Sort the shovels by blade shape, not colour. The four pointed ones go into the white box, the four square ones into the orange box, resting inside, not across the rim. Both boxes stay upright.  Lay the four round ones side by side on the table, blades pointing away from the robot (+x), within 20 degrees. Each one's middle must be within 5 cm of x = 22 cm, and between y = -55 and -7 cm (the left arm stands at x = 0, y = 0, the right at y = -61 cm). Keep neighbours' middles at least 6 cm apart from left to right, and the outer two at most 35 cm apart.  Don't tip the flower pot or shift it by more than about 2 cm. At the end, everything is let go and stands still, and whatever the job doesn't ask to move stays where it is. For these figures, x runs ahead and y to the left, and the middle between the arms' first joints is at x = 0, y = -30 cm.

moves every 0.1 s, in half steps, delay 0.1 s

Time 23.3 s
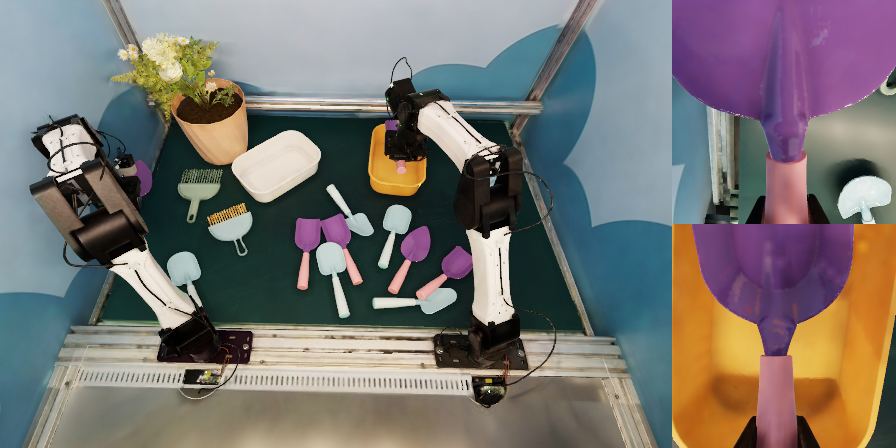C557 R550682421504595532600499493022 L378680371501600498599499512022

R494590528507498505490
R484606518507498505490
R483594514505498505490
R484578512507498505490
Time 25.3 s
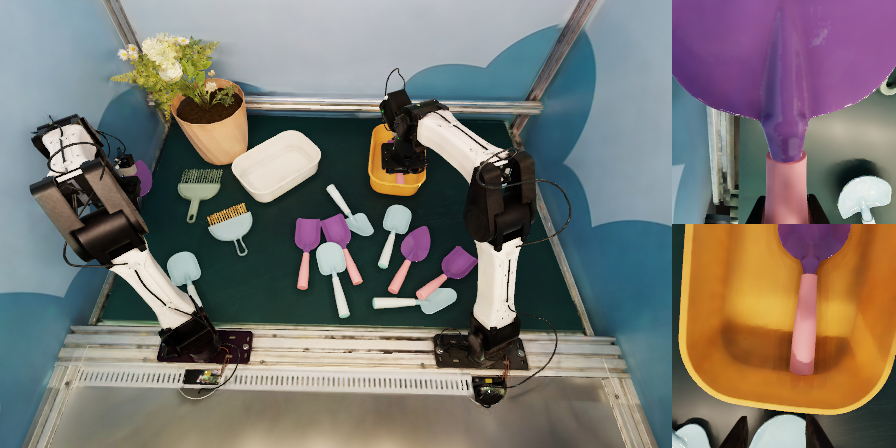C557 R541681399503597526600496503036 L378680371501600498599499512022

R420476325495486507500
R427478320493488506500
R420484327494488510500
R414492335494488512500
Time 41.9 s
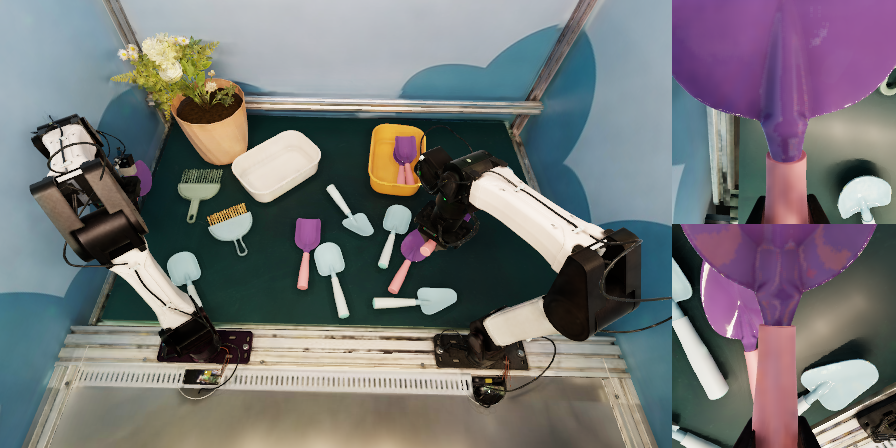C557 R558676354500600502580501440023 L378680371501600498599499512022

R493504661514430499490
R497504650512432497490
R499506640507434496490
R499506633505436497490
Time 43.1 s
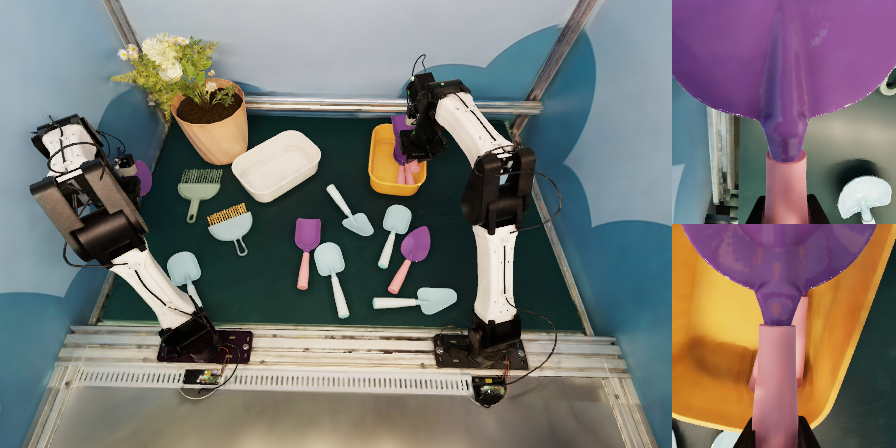C557 R555681416497598520599501511023 L378680371501600498599499512022

R495610524494496499490
R497604513494498499490
R498594511496498501490
R500558508
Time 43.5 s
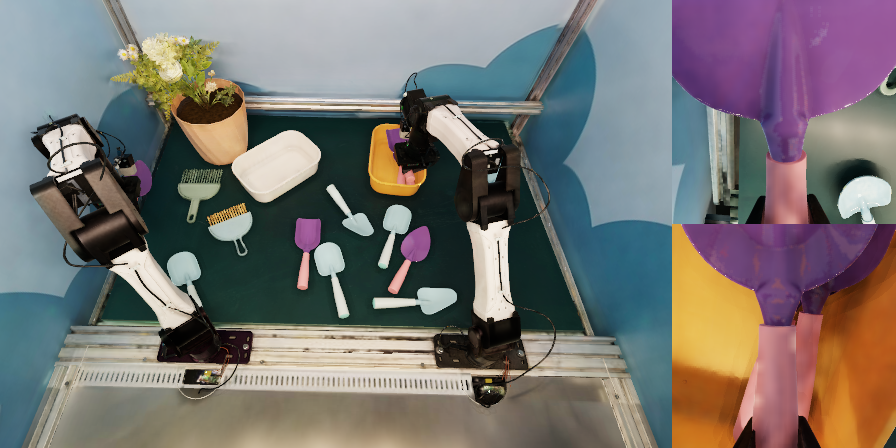C557 R555696417499599514599500512023 L378680371501600498599499512022

R500530508
R498512511505498503514
R498504511505498503514
R500500508502498502511
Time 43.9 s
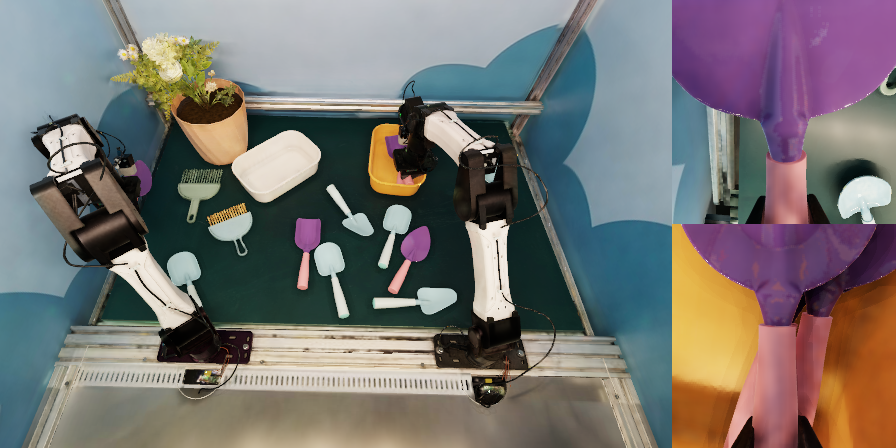C557 R555698417499599514599500512035 L378680371501600498599499512022

R499496504
R497450503507498503500
R495408503513498505500
R489376496518502506500
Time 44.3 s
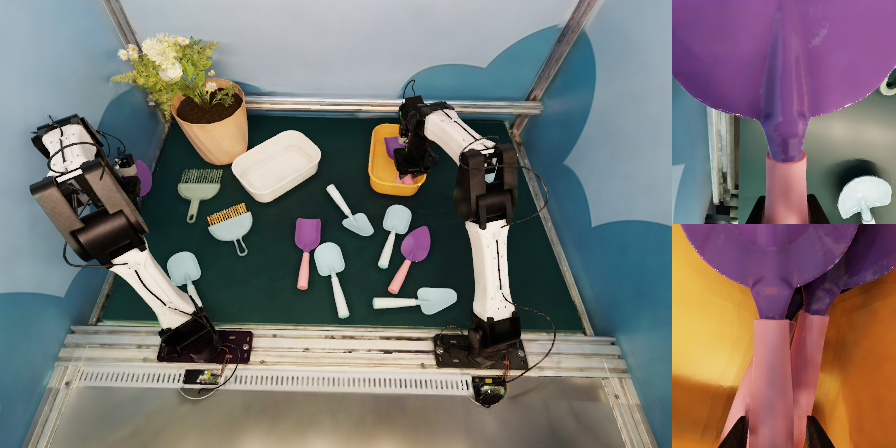C557 R555696417499599513599499512035 L378680371501600498599499512022

R483354489522504505500
R462378466517508504500
R440418442511514504500
R408462410507518503500
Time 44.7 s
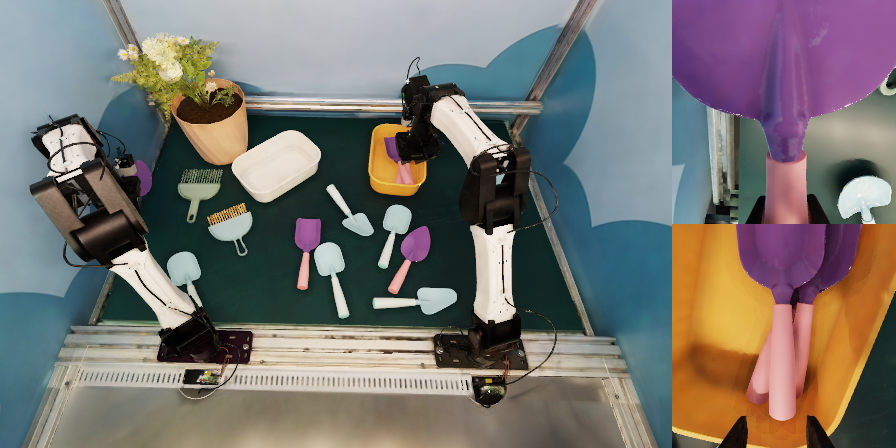C557 R550677413498597523599500510035 L378680371501600498599499512022

R389492390507524505500
R378500378512524506500
R374492379518526508500
R381486379520528508505
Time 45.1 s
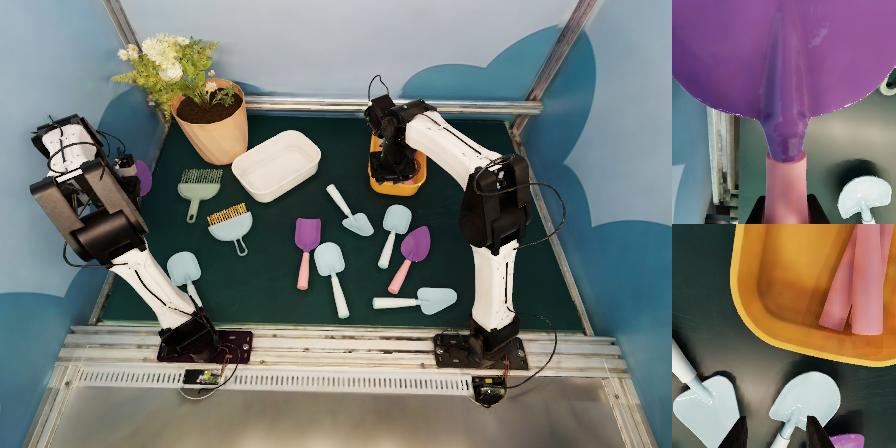C557 R531679390502598520600497506035 L378680371501600498599499512022

R384486376520528506505
R382498377517528504500
R380510377515528501500
R380518377513528501500
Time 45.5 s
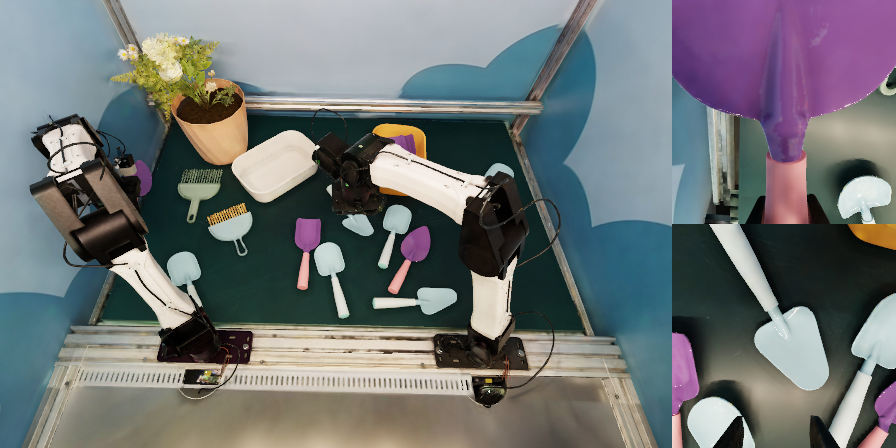C557 R508677367502596527600498501039 L378680371501600498599499512022

R381524379513528501500
R386548394513524505500
R393566405514520509500
R434570435510512506500
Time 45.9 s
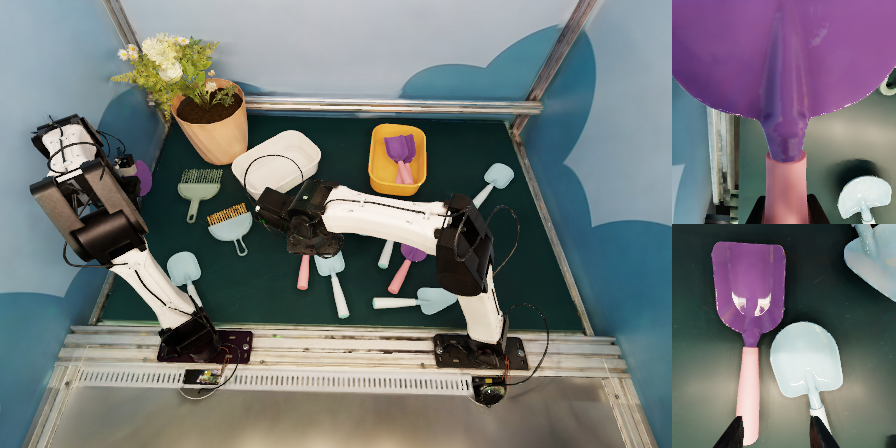C557 R487683344503595531600498497039 L378680371501600498599499512022

R461566462505506503500
R484540491504504501500
R497526507504506499500
R502522510
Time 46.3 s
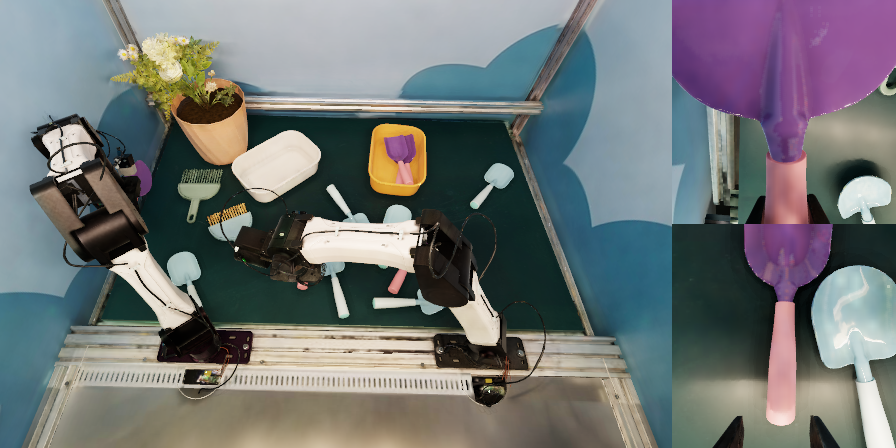C557 R482689338502595532600499496039 L378680371501600498599499512022

R502520510
R502518510
R502518510
R504516507
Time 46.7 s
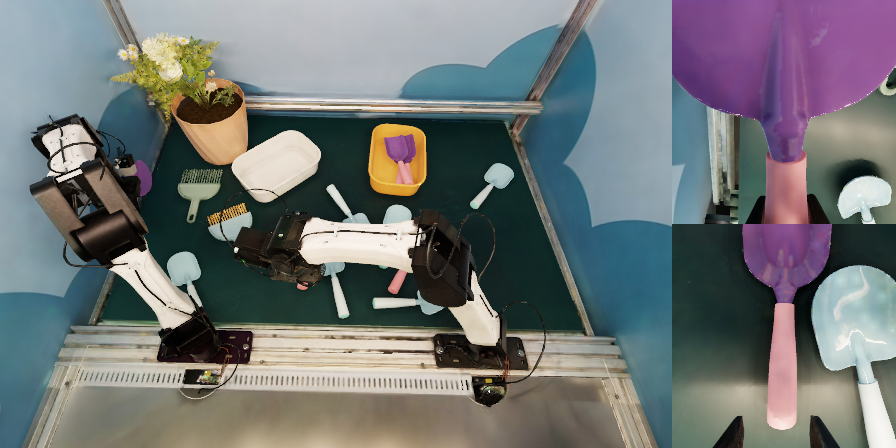C557 R482690339502594533600500495039 L378680371501600498599499512022

R505512503
R503508503
hold
hold
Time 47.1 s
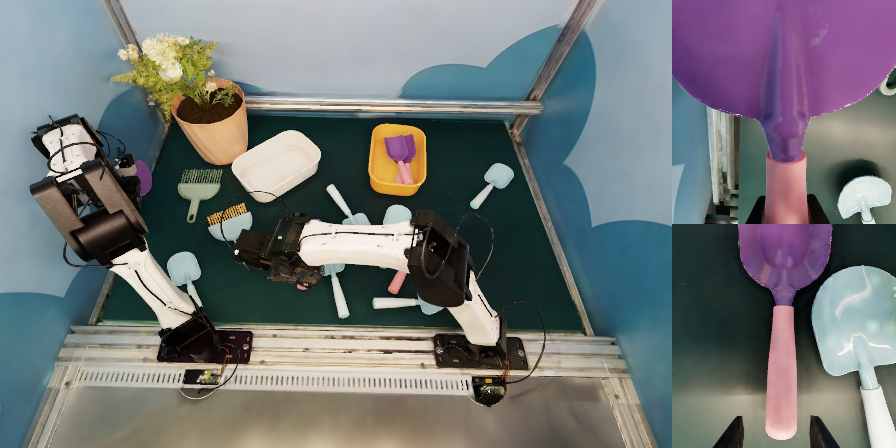C557 R482691339503594534600499495039 L378680371501600498599499512022

hold
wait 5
R503530512
R503560524
R504570528
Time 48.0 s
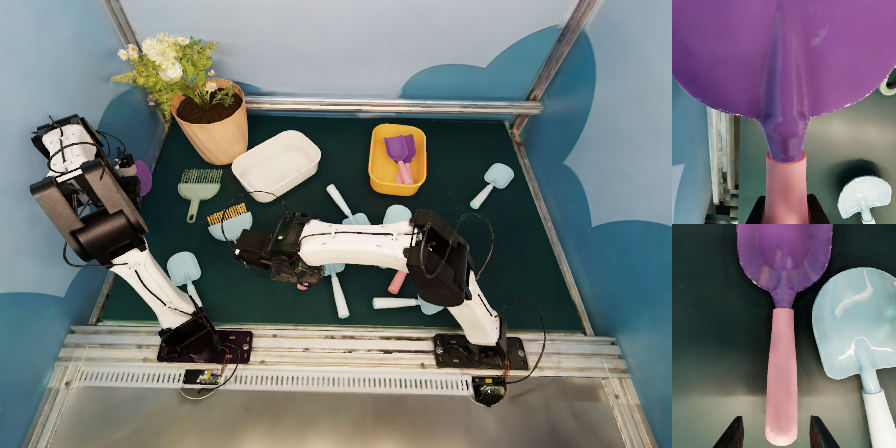C557 R483695340504594533600498494039 L378680371501600498599499512022

R498562527
R490540519501498504500
R486526511501496506500
R489524507
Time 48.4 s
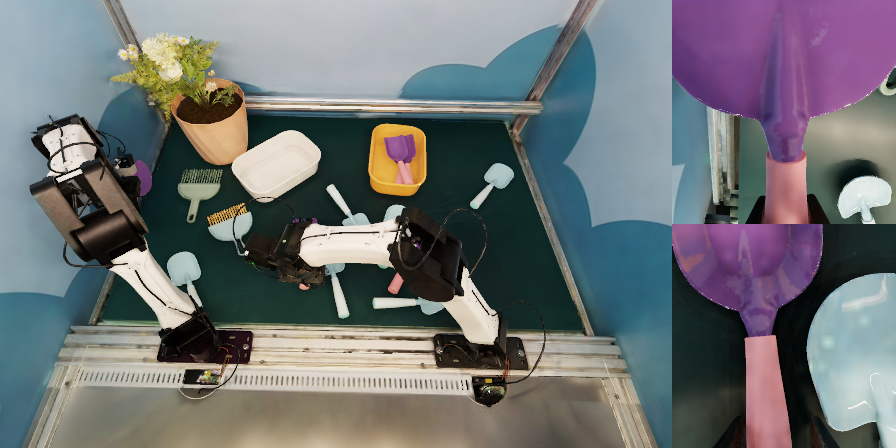C557 R485704344506594533600497492039 L378680371501600498599499512022

R493524504
R496528501
R498534500
R498532498498498500470
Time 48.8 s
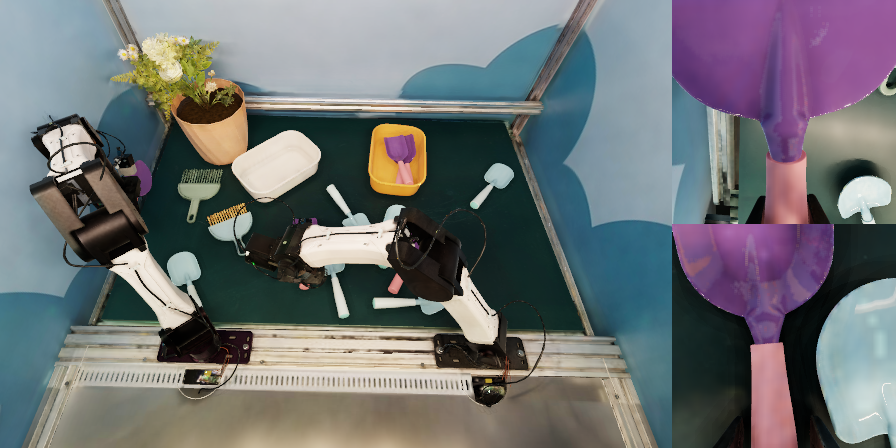C557 R484705345504594534600498493039 L378680371501600498599499512022

R497530497496498501470
R503524495495498497483
R505518495495498495488
R507518494495498495488
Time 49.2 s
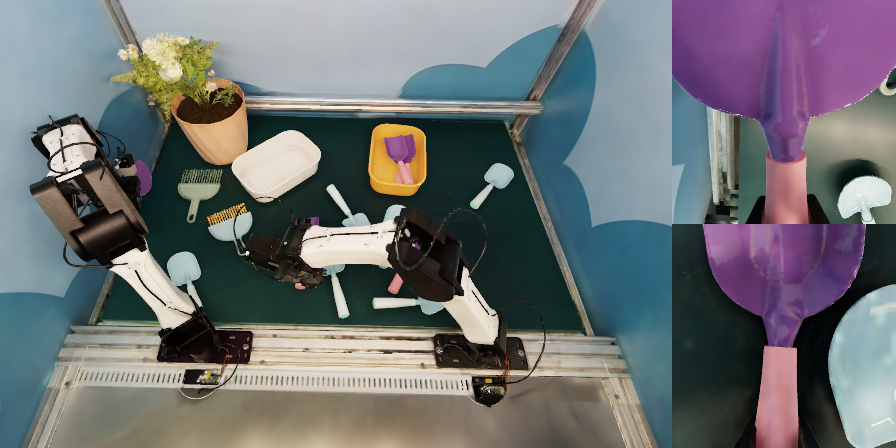C557 R483705345502594535600500493022 L378680371501600498599499512022

R507516494495498495488
R505484495
R505452495496498499490
R516412490495498495490
R518376488495498495490
R510358490495498497490
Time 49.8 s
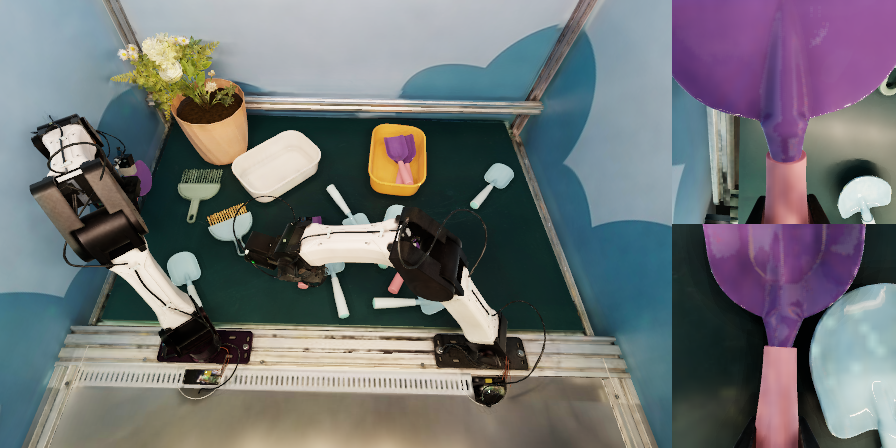C557 R485700345507594534600495493022 L378680371501600498599499512022

R506354490
R498386492497498505490
R495418495498498509490
R498446492497498507490
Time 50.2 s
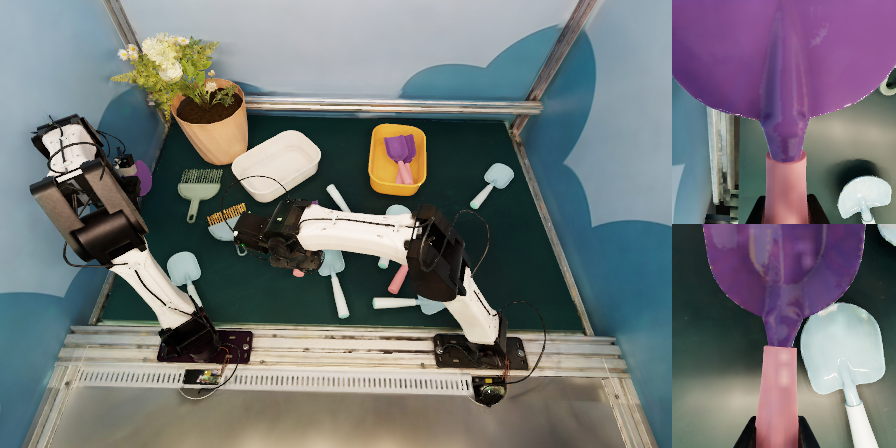C557 R483686345507594534600496493022 L378680371501600498599499512022

R496458493497498507490
R495460495498498509490
R493462495498498509490
R493464495498498509490
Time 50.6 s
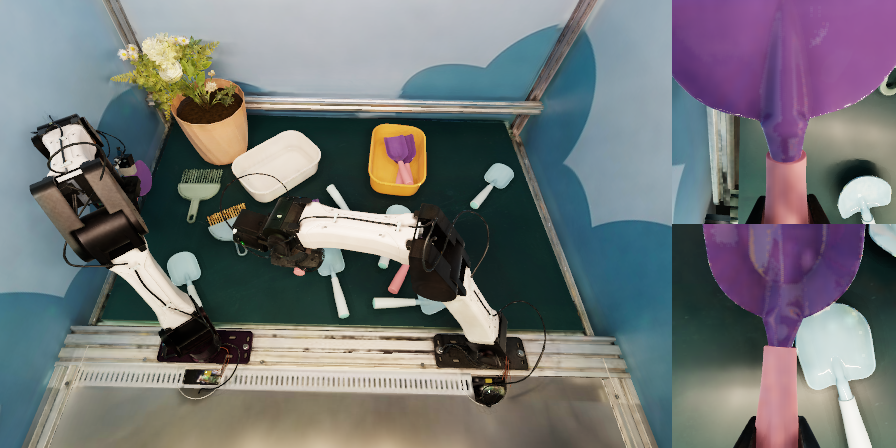C557 R484685345507594534600495493022 L378680371501600498599499512022

R492464494498498509490
R493468495500498508490
R497474497499498506490
R497480497
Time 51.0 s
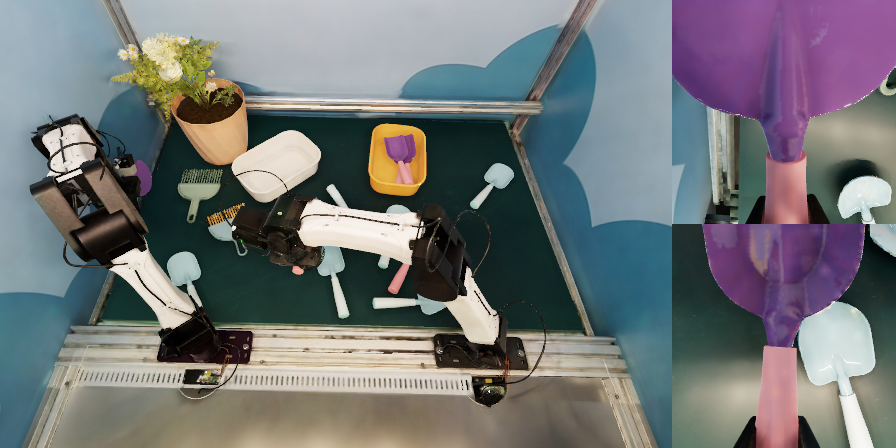C557 R483682345505594533600497493022 L378680371501600498599499512022

R498488498
hold
hold
hold
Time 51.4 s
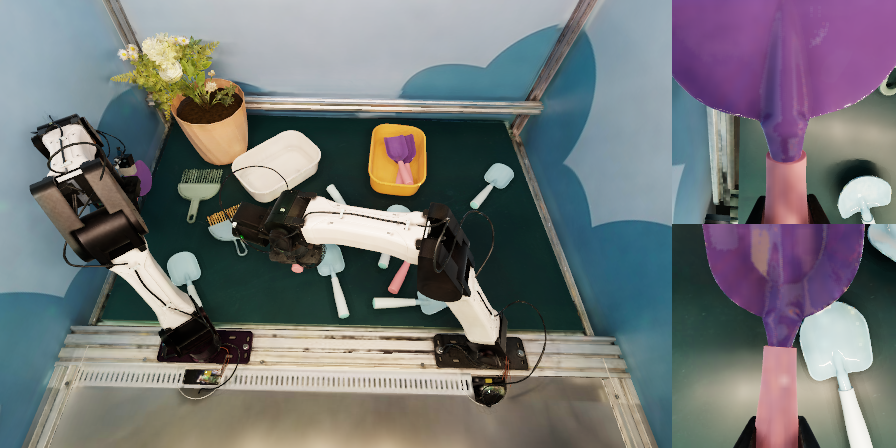C557 R483680345503594533600499494022 L378680371501600498599499512022

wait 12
R512486518500498502490
R524468536501496506490
R552466574501496506490
R570470603502496508490
R590482627503498505490
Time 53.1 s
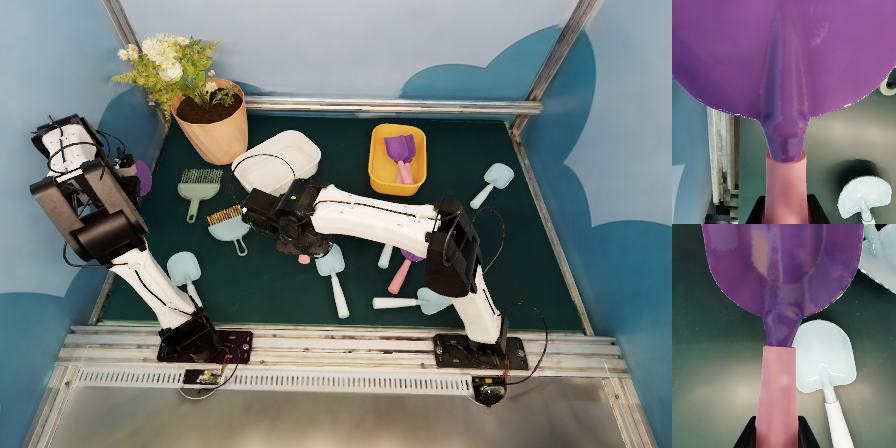C557 R490676354502594533600500493022 L378680371501600498599499512022

R598496634503498503490
R593512641500496500490
R586518647498496500490
R590518644498496500490
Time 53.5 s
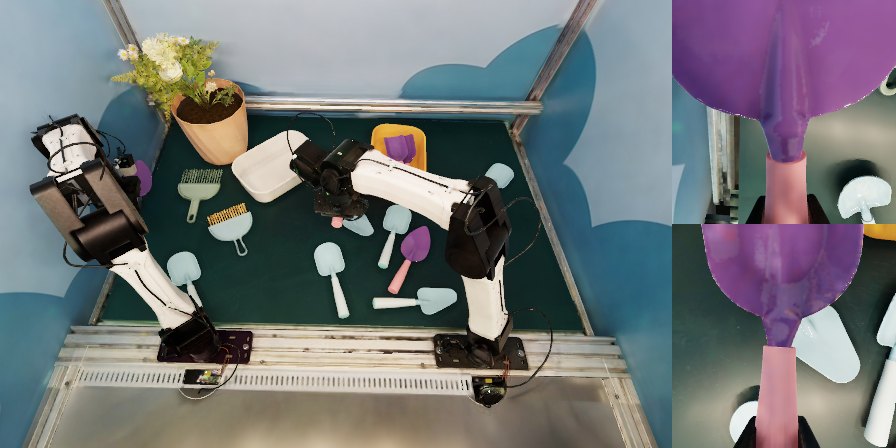C557 R510676377505594533599500487022 L378680371501600498599499512022

R593522641496496499490
R596524636495496497490
R595522632493496497490
R586516636501496504490
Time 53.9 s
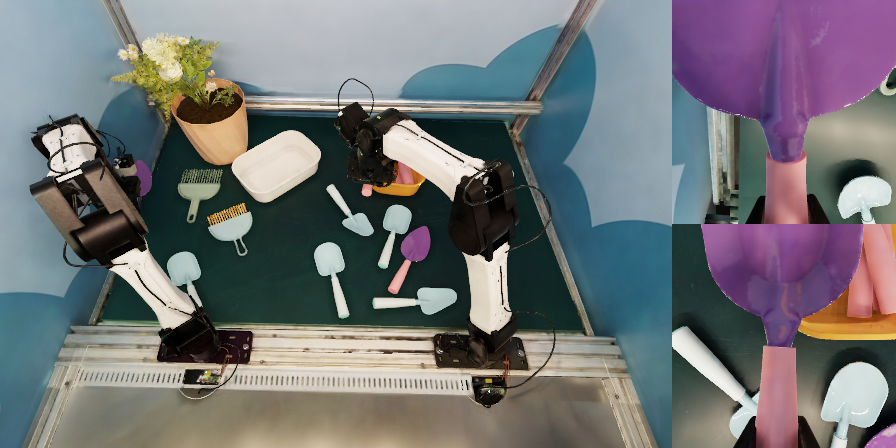C557 R529677401507595532598499482022 L378680371501600498599499512022

R579512640510498506490
R562534613508498506490
R545554590507500505490
R521588555500500502490
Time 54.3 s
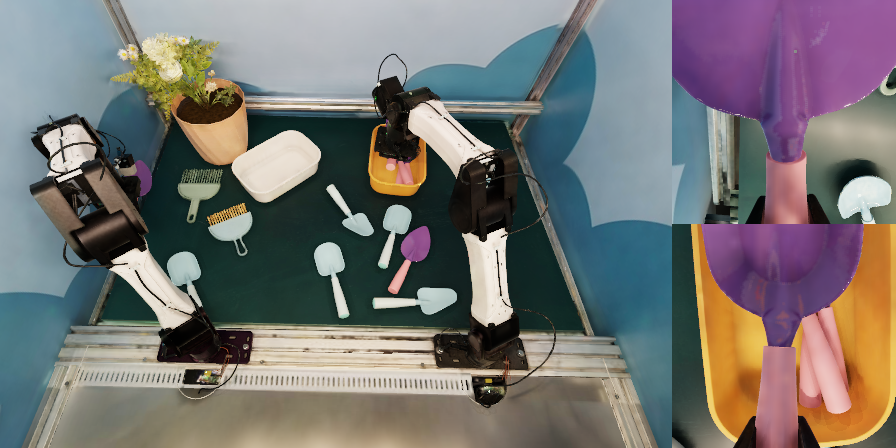C557 R545679419507593535598501478022 L378680371501600498599499512022

R501608533496502501490
R489612515494500499490
R487610507494498499490
R488578503
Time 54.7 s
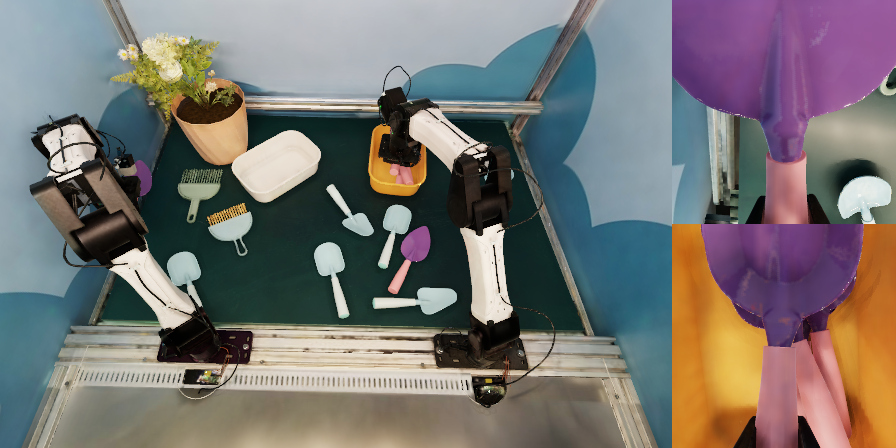C557 R546692421509594532597499477022 L378680371501600498599499512022

R490548502498498502490
R487524507500498502514
R487512507503498503514
R489510505500498502511
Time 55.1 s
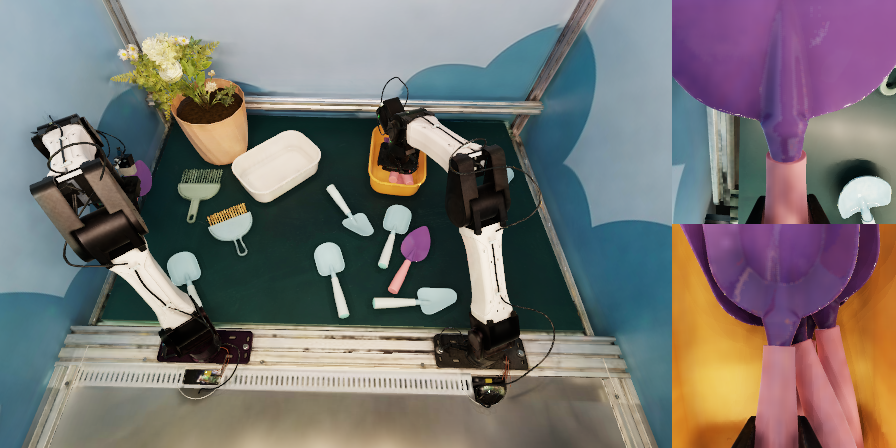C557 R546695421509595531597498477034 L378680371501600498599499512022

R490508502
R490468500503498503500
R489428498505498505500
R480396492507492505500
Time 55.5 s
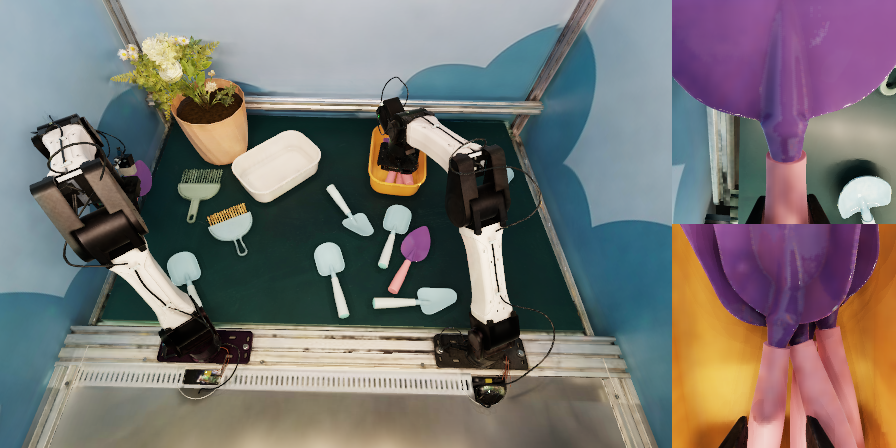C557 R547694421509595530597498477035 L378680371501600498599499512022

R471372488510486508500
R450398468504470507500
R431436450497458505500
R398474431492436502508
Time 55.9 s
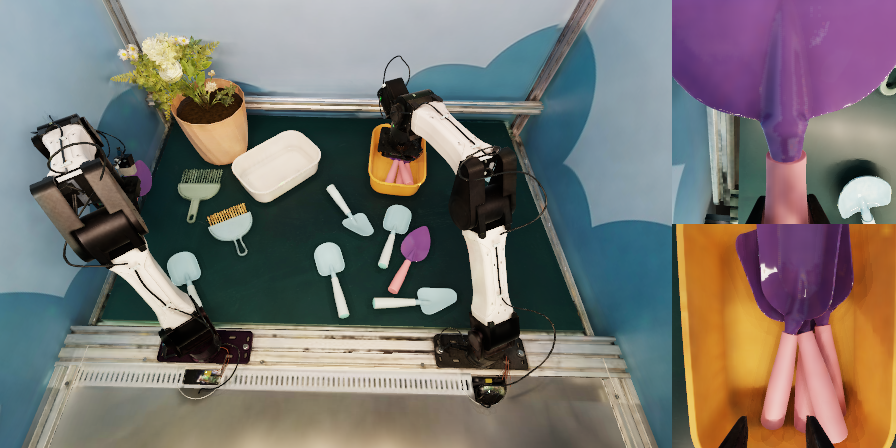C557 R542678419504593536599501487035 L378680371501600498599499512022

R369490421494420499508
R353498412498410500510
R349494411503408503506
R364498426510422508507
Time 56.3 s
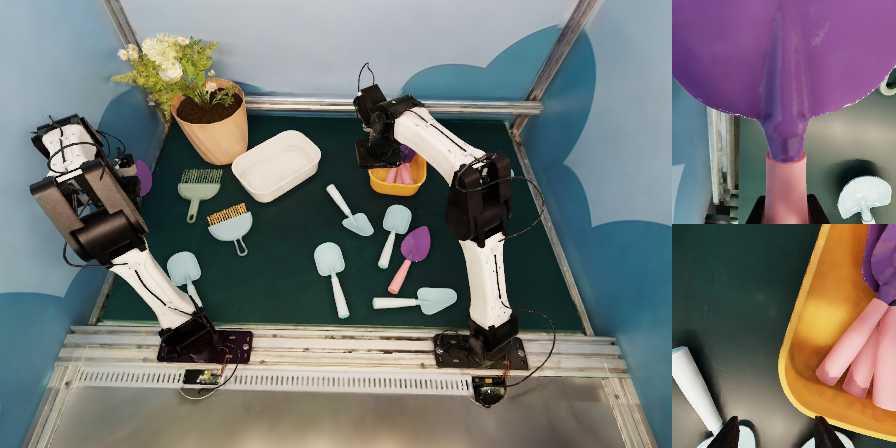C557 R522678405492595530596499528047 L378680371501600498599499512022

R381504443514434509500
R420544473510460510500
R450580497508480508500
R480582500501492504500
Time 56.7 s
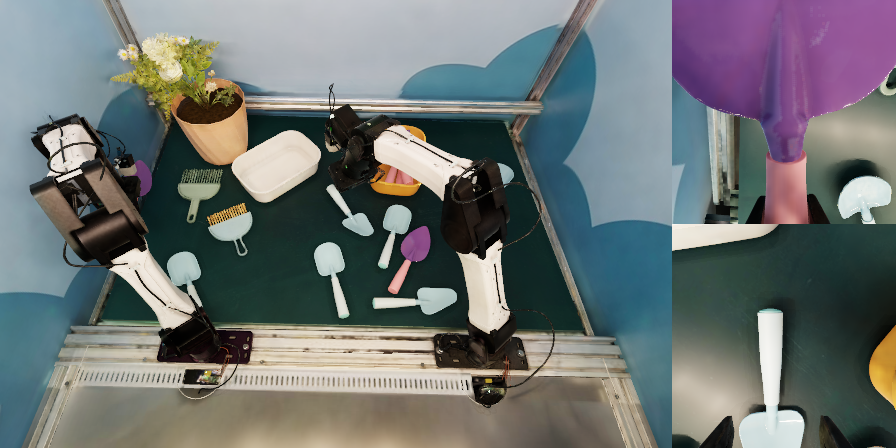C557 R508684395483594529585499552051 L378680371501600498599499512022

R496568501496500501500
R493540506
R493532506
R495532503
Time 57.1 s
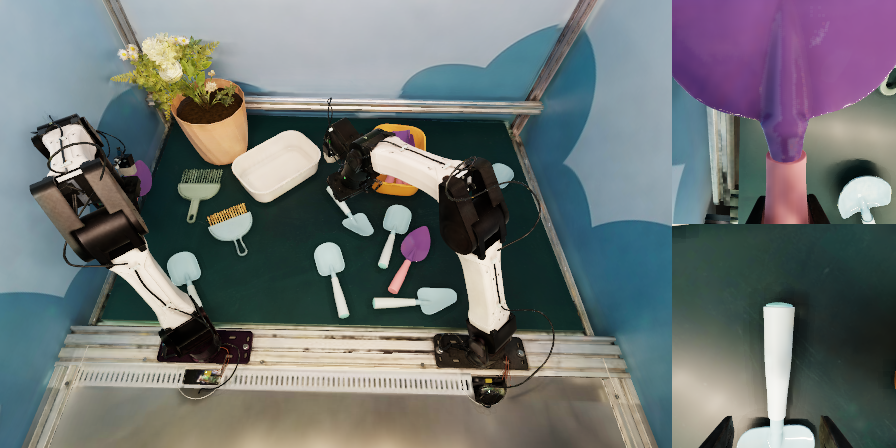C557 R508688395483594529585499553051 L378680371501600498599499512022

R494532501
R494532501
R496532501
R496528501
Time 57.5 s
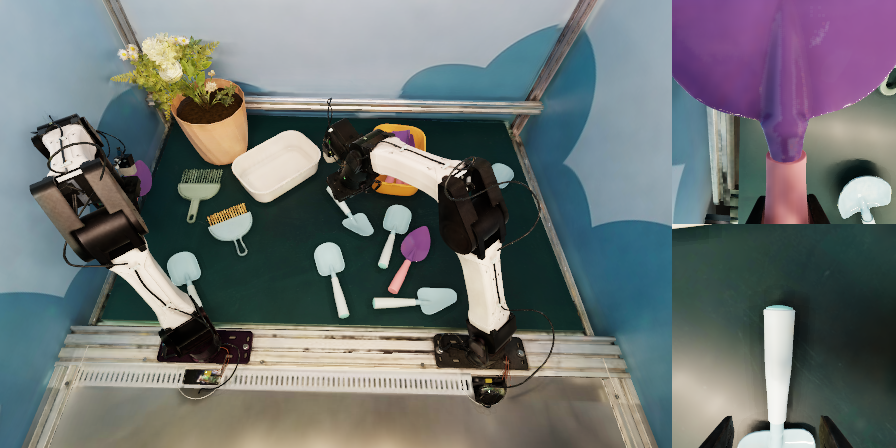C557 R508690395483594529585499553051 L378680371501600498599499512022

R498518500
R497506503
R498498502
R498496500
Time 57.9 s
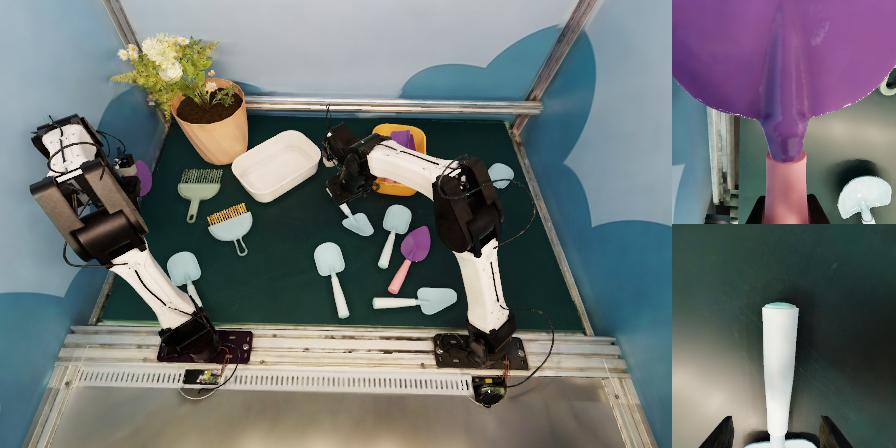C557 R508693395483595527585500553051 L378680371501600498599499512022

hold
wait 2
R489516517502502502500
R479534533507504505500
R479552535505504503500
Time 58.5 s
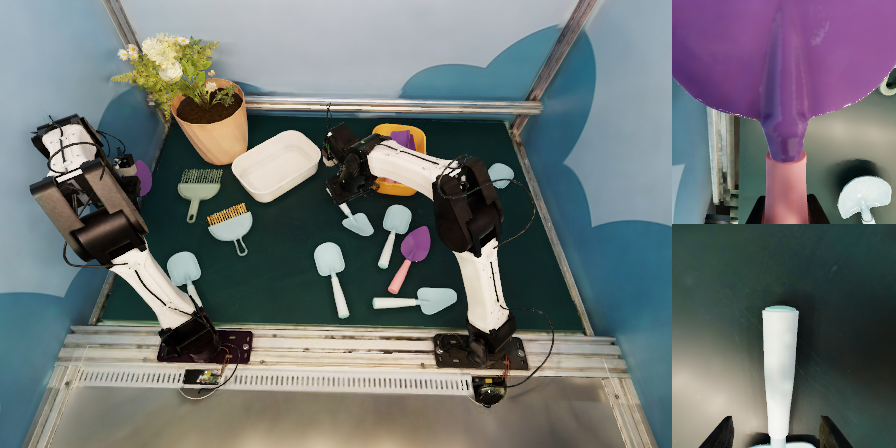C557 R507695396483595528585500552051 L378680371501600498599499512022

R482554531
R488544521502500502500
R493534516502500500500
R496532511
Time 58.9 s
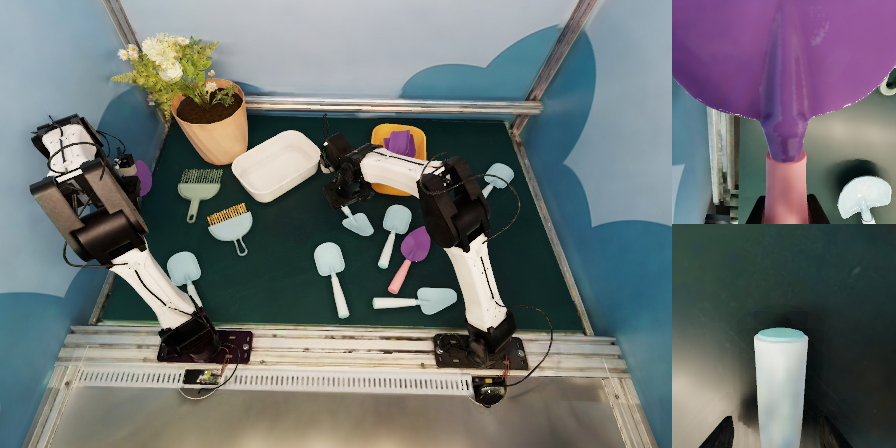C557 R506704399483595527586500551051 L378680371501600498599499512022

R497534507
R499536504
R502544500
R505542495497500497460
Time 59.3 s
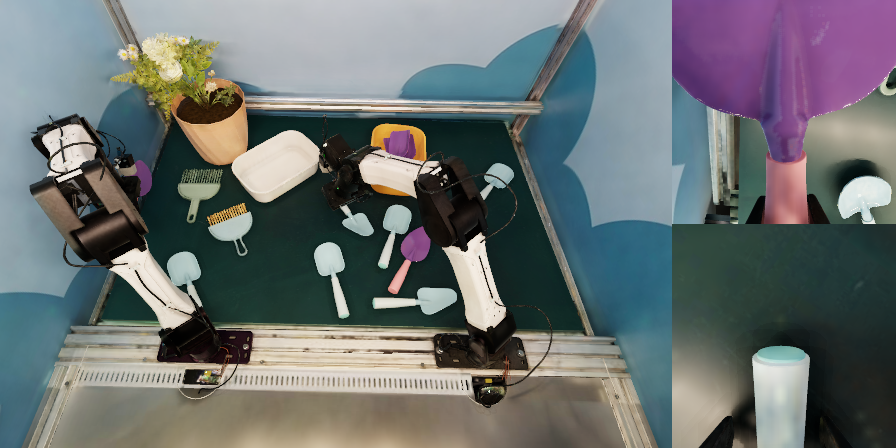C557 R504705401482594530586501551051 L378680371501600498599499512022

R506540492495500495460
R507534486492498494476
R511522483490498494488
R510520481490498494488
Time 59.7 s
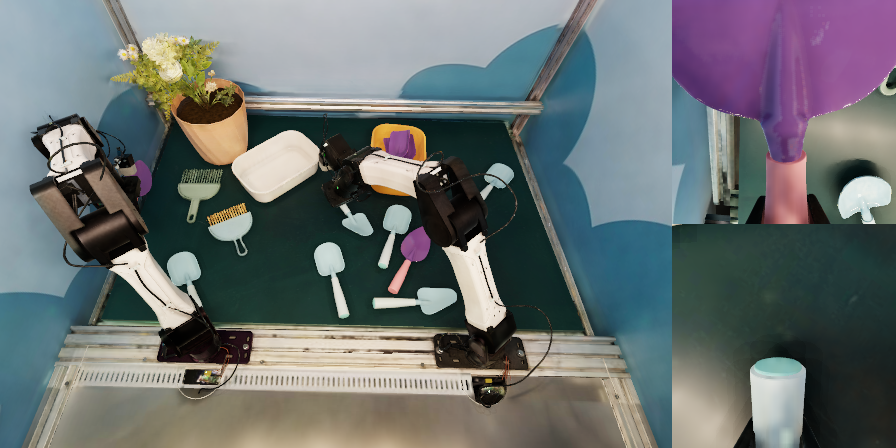C557 R504705402481593532586500551022 L378680371501600498599499512022

R510520481490498492488
R510484481492498494490
R510448481495498495490
R517412474490498492490
R520378469490498492490
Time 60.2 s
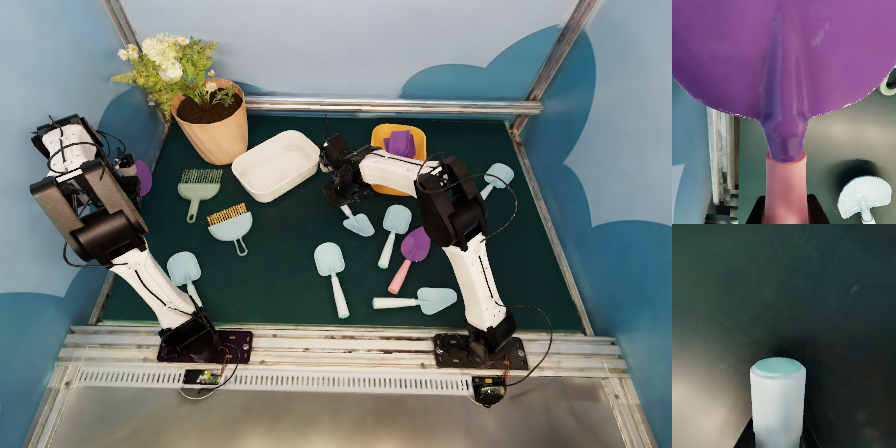C557 R506704399484595527586500551022 L378680371501600498599499512022

R512360481493498495490
R509364484495498495490
R501390496502498500490
R498418500505498503490
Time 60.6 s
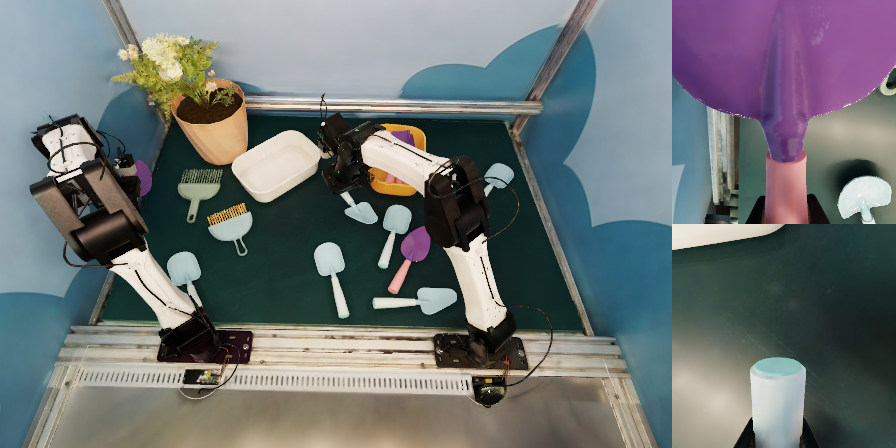C557 R505686400484595527586500551022 L378680371501600498599499512022

R503452495
R503462495
R502464498
R500464500
